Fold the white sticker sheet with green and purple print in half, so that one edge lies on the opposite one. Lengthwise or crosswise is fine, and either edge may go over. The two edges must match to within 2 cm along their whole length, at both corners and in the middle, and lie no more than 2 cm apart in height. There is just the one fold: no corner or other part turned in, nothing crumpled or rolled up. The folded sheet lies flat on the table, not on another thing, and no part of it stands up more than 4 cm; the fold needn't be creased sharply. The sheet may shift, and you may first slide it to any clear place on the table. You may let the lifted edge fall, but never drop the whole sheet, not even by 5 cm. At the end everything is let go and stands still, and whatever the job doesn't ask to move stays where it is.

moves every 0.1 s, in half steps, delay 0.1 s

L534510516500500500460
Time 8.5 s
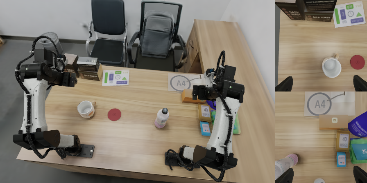C558 R584668349504588547600499493094 L409667367505587549600500490094

L568520530500498500460
L609536551502496500472
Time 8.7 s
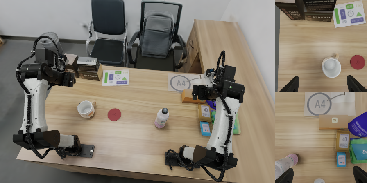C558 R584668349504588547600499493094 L412667368505587548599501488065

L621546570502488498492
L623552584504480498500
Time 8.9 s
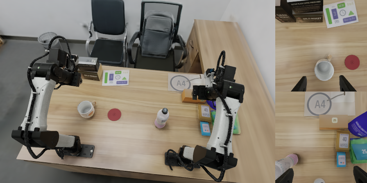C558 R584668349504588547600499493094 L422670370507588547599500483049

L622554592508476497500
L618560595510474499500
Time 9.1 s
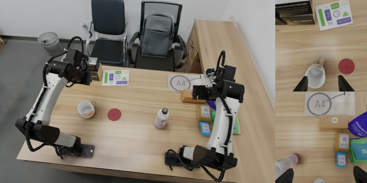C558 R584668349504588547600499493094 L434675376507589545599501483047

L618562597512474499500
L613566599512476497500
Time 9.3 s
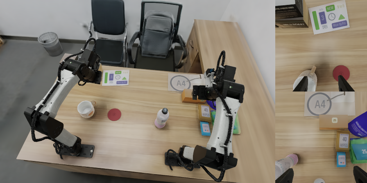C558 R584668349504588547600499493094 L447684383504590544599502486047

L613564603513476494500
L608560608517478494500
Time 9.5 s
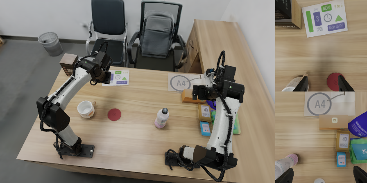C558 R584668349504588547600499493094 L454691388502590543599503489047

L608564610519480494500
L600576609517482494500
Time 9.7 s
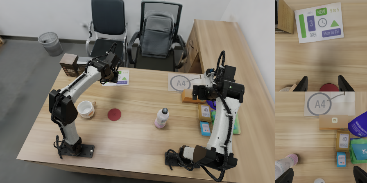C558 R584668349504588547600499493094 L463698395501590545600503492047

L592588608515484494500
L577590604513484494500
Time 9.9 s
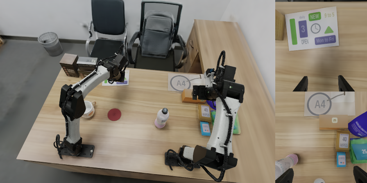C558 R584668349504588547600499493094 L471706403500589546600503494047

L566588597513486494500
L550572583513488494500
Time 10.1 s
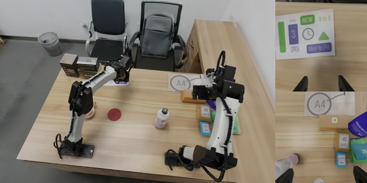C558 R584668349504588547600499493094 L478718412499589547600503497047

L540558568512490497500
L531542555512492497500
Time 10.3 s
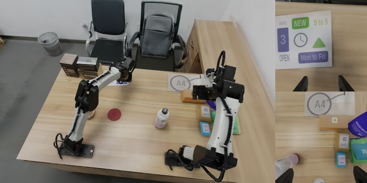C558 R584668349504588547600499493094 L480723415498588547600503499047

L526532547512492497500
L516518532510492497500
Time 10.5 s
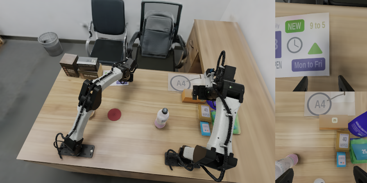C558 R584668349504588547600499493094 L482727419498588548600502499047

L511506523508494497500
L508498515506494499500
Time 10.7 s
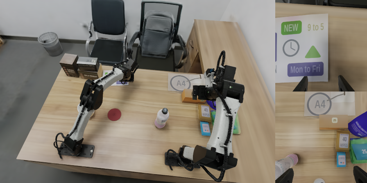C558 R584668349504588547600499493094 L483729420499587549600502500047

L506496515506494499500
L506498513506494499500
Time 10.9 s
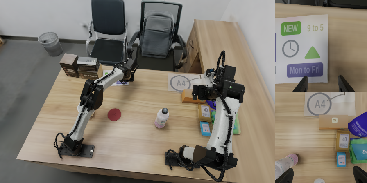C558 R584668349504588547600499493094 L483728421499587550600501500047

L503504510504496502500
L503506506
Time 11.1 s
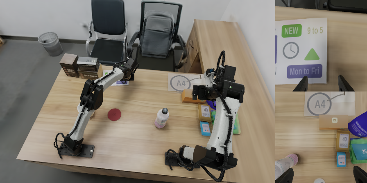C558 R584668349504588547600499493094 L483728422498586551600501502047

L502504504
L504498503
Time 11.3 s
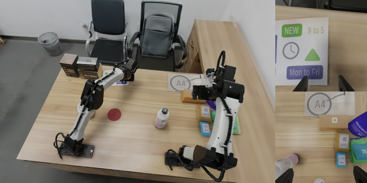C558 R584668349504588547600499493094 L483729422497586551600502502047

L504494503
L502496502
